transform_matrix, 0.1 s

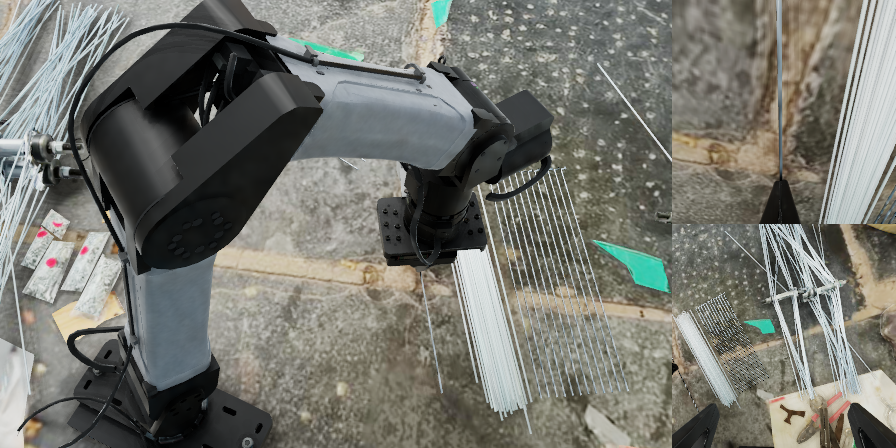R 274 -251 310, 47 2 -88, 2 -100 -2, 95. L 253 48 36, -2 0 -100, 51 -86 -1, 1. Camera -79 -3 694, 44 21 -87, 43 -90 0
right matrix: 0.882 0.021 0.470 0.274 0.011 -1.000 0.024 -0.251 0.470 -0.016 -0.882 0.310; gripper: 0.095
left matrix: 0.859 0.511 -0.022 0.253 0.512 -0.859 0.004 0.048 -0.017 -0.015 -1.000 0.036; gripper: 0.001

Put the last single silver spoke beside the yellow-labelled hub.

right matrix: 0.883 0.021 0.470 0.274 0.011 -1.000 0.024 -0.251 0.470 -0.016 -0.882 0.310
left matrix: 0.860 0.510 -0.010 0.257 0.510 -0.860 -0.003 0.051 -0.010 -0.002 -1.000 0.054; gripper: 0.000
